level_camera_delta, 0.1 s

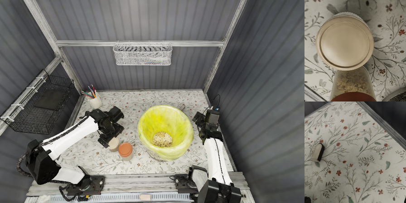R 328 687 440, 28 60 75, 85 20 -49, 94. L -227 731 331, 3 100 5, 58 -5 81, 94. Camera 883, 0 76 65, 100 0 0

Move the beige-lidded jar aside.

L494503489494499503500
